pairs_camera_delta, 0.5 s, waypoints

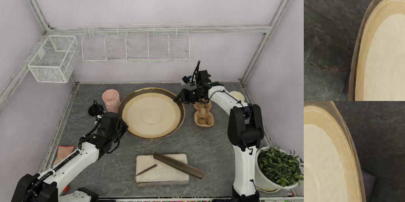R 131 -5 962, -73 22 65, 69 20 70, 3. L -138 116 853, 21 -17 96, 61 -75 -26, 2. Camera 877, -2 -63 -78

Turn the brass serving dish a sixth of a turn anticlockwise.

R: position x=-4 y=-4 z=-3 rotation rx=+3.5 ry=-2.1 rz=-1.4 grip=-3 | L: position x=-8 y=-1 z=+3 rotation rx=+3.5 ry=-3.6 rz=-0.2 grip=-2
